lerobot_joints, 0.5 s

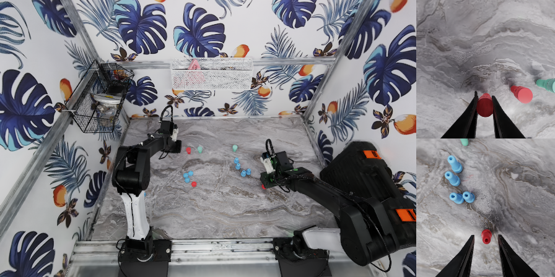R joints 17 74 38 -26 0 1, 280 -218 71, 44 14 -89, 27 -96 -1, 40. L joints -8 118 80 -24 3 -1, 483 227 50, 46 -11 -88, -15 -99 5, 25. Camera -130 45 881, 63 0 -77, -1 -100 -2
{"right_j1.pos": 17.2, "right_j2.pos": 74.0, "right_j3.pos": 38.0, "right_j4.pos": -26.0, "right_j5.pos": -0.1, "right_j6.pos": 0.9, "right_grip.pos": 43, "left_j1.pos": -8.4, "left_j2.pos": 118.0, "left_j3.pos": 80.4, "left_j4.pos": -23.9, "left_j5.pos": 3.3, "left_j6.pos": -1.0, "left_grip.pos": 27}

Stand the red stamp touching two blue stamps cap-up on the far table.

{"right_j1.pos": 17.4, "right_j2.pos": 74.6, "right_j3.pos": 35.7, "right_j4.pos": -24.7, "right_j5.pos": 0.1, "right_j6.pos": 0.5, "right_grip.pos": 43, "left_j1.pos": -8.0, "left_j2.pos": 119.1, "left_j3.pos": 78.8, "left_j4.pos": -19.4, "left_j5.pos": 1.0, "left_j6.pos": -0.4, "left_grip.pos": 20}
